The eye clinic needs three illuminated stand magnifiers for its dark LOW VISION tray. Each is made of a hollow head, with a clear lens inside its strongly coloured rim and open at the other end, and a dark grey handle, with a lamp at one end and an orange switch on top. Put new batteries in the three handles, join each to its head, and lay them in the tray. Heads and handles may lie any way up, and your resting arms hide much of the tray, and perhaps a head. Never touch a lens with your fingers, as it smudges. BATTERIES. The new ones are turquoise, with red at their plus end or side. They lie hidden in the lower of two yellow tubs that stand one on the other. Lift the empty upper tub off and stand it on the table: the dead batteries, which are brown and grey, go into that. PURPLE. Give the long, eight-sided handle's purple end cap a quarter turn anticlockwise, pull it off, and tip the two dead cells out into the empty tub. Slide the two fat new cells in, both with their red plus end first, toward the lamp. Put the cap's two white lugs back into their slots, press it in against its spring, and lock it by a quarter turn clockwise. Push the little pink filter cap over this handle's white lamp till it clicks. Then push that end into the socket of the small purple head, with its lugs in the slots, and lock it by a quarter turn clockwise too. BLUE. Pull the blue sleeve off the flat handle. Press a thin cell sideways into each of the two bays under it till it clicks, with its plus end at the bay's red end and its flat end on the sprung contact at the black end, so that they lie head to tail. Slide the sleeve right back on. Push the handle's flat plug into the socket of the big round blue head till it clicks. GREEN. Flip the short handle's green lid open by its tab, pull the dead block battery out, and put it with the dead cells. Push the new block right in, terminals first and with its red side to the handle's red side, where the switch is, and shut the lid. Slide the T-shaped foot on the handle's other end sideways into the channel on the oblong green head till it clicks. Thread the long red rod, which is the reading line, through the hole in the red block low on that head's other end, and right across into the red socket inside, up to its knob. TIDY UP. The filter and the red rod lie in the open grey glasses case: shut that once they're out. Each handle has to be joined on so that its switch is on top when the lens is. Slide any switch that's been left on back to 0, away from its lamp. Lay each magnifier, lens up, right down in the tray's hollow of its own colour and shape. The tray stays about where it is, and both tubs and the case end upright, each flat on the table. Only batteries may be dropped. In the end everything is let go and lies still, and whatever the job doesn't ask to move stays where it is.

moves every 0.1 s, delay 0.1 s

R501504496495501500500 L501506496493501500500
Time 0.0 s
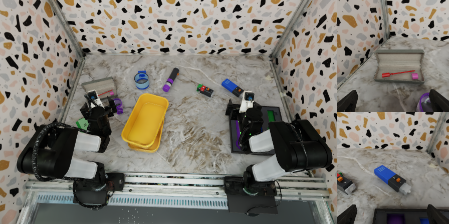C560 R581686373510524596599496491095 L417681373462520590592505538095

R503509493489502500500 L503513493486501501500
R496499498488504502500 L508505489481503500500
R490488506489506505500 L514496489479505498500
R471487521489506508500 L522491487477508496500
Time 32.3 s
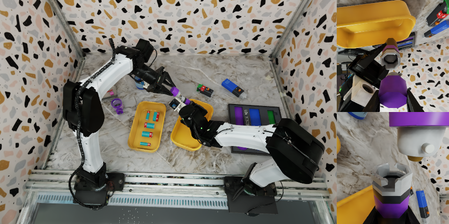C560 R522681364490547588562433542035 L503661369577560480535485593035

R490487504503499505490 L484496500500502502490
R489485504504499506490 L484496503
R488483505504499507490 L485496505
R489483505504499507490 L489500504
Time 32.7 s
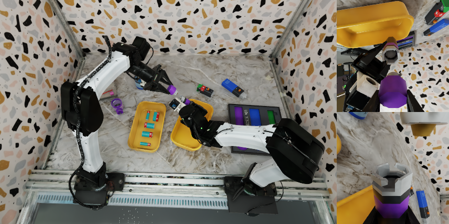C560 R521681364490547588562434543035 L500658370577561481537483591035

R490484505504499506490 L492507502496499502490
R490484505504499506490 L494513501495499503490
R491484505504500506490 L495514501495499503490
R491484505504500506490 L495514501495499503490
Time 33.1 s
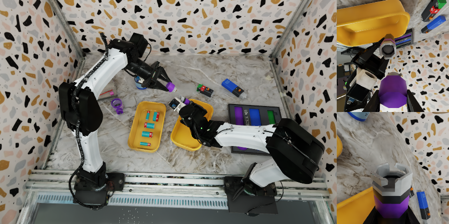C560 R521680364489546588562434543035 L500655370578560482537480591035

R491484505504500506490 L495514501494499503490
R492485505504500505490 L495514501495499503490
R493487504503500504490 L496514501495499502490
R495490503502500503490 L498511501497499502490
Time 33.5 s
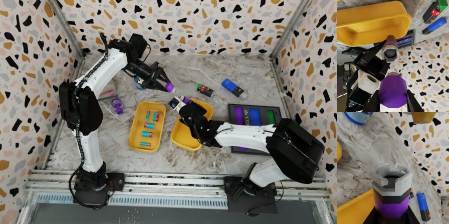C560 R520679365487544589564435541035 L499657370577561481537483591035

R497494501 L499507500
R499498500 L500503500
hold
hold
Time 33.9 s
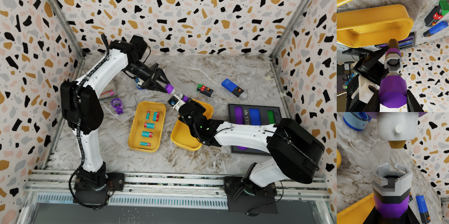C560 R519677366486543589565436541035 L498659370577561480536485592035

hold
hold
hold
hold
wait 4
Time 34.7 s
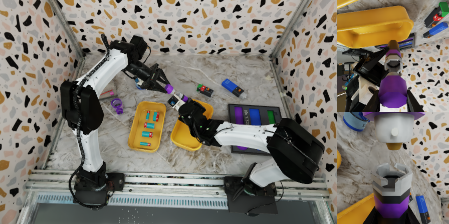C560 R519677366486543589565436541035 L498659371576562480536485592035

R502507496496491493490 L502502504509505499490
R504514493492481486490 L504503508518510498490
R516519488488469477490 L505507514531518496490
R530525485485460471490 L506510519540523495490
R541531482483456467490 L507513521546526495490
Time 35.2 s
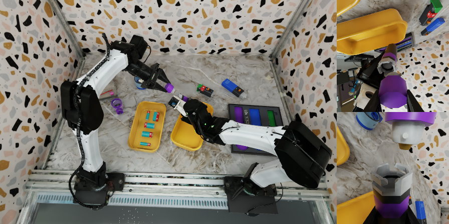C560 R521676365477549584551433553035 L499660373576562483543470585035

R542535478481454465490 L507515522549528495490
R534538478481453465490 L508514523551528495490
R526536479480454467490 L508512524552528495490
R516526486482456471490 L508511525553528494490
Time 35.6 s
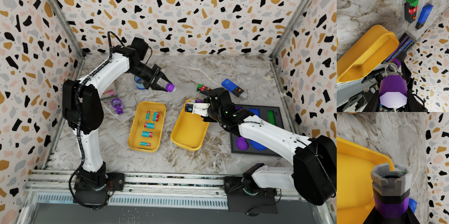C560 R537681364471570566509434574035 L500665378577563490557438554035

R511524491483460474490 L508510526554528494490
R508523493486469480490 L508509527555529494490
R507522492487478486490 L508509527555529494490
R504519491490487492490 L509512527555529494490
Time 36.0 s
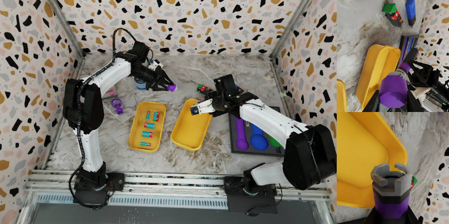C560 R540683367472583549471444578035 L502670382579561497561421507035

R502515492492493497490 L510514525555529493490
R501513491493496499490 L509516525555529492490
R501513491493497500490 L508517525556530492490
R501513491493497500490 L507517525556530491490
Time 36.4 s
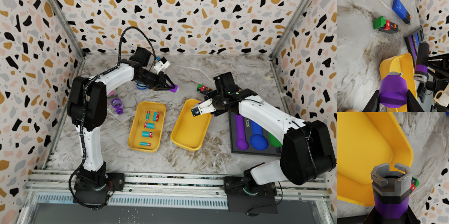C560 R541684367473585546464447577035 L504678386582557501552426458035

R501513492493497500490 L507516524556530491490
R501513492493497500490 L508516522555530491490
R500511492494498500490 L508516520555530491490
R500507494496498500490 L507516520553529491490
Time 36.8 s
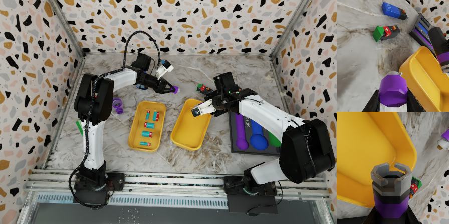C560 R541686366472586543463450578035 L505689391586551501531450419035

R500503496 L507515521552528490490
R500502498 L506514523545524491490
R500502499 L506511523539520491490
L505508518527513492490
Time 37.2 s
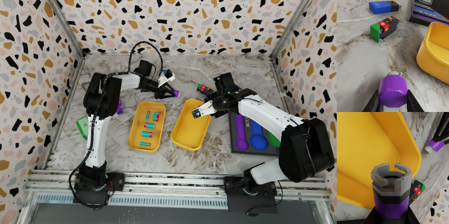C560 R541687365471587540462451579035 L506701394589546497507481402035

L504506513518508493490
L503500509511505494490
L502502508507503496490
L501501507505502498490
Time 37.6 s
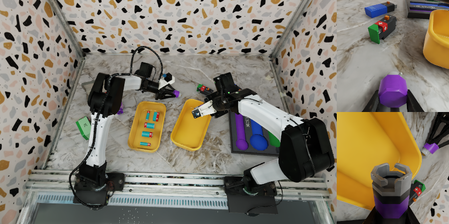C560 R541687365471587540462451579035 L507704396591541496499493400035

L501501506505501498490
L500501506504501499490
L500501506504501499490
L500501505504501499490
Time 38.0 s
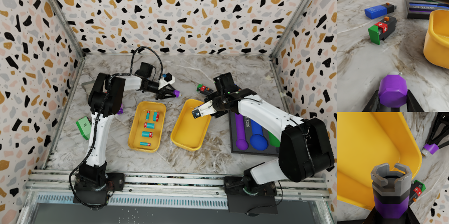C560 R541687365471587540462451579035 L507705396591541496498494400035

L500501505504501499490
L499501505504500499490
L499501504
L499501503
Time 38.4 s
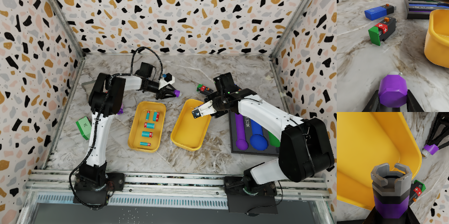C560 R541687365471587540462451579035 L508705397592540496497497400035

L499501502
L499500501
hold
hold
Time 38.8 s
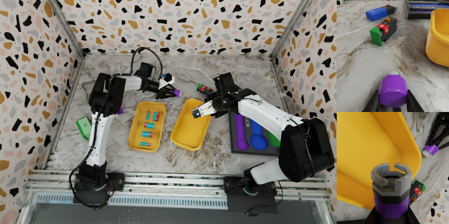C560 R541687365471587540462451579035 L508705397592539497497498400035

hold
L499501500499500501517
L499500500499500501517
L499500499499500501513
L500499498
